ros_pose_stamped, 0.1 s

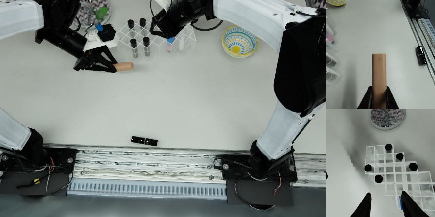R 363 -14 142, 26 58 -77, 83 -54 -12, 46. L 245 107 107, -18 -76 -62, -98 10 15, 19. Camera -118 -41 699, 38 1 -92, 4 -100 1
right_pose: {position: {x: 0.3628, y: -0.0145, z: 0.1417}, orientation: {x: -0.836, y: -0.433, z: -0.266, w: 0.209}}
right_gripper: {position: 0.0463}
left_pose: {position: {x: 0.2455, y: 0.1071, z: 0.1075}, orientation: {x: 0.627, y: -0.646, z: 0.236, w: 0.365}}
left_gripper: {position: 0.0187}

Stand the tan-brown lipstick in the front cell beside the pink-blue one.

right_pose: {position: {x: 0.3313, y: -0.0120, z: 0.1757}, orientation: {x: -0.782, y: -0.457, z: -0.318, w: 0.282}}
right_gripper: {position: 0.0470}
left_pose: {position: {x: 0.2427, y: 0.0875, z: 0.1424}, orientation: {x: 0.603, y: -0.626, z: 0.273, w: 0.411}}
left_gripper: {position: 0.0053}
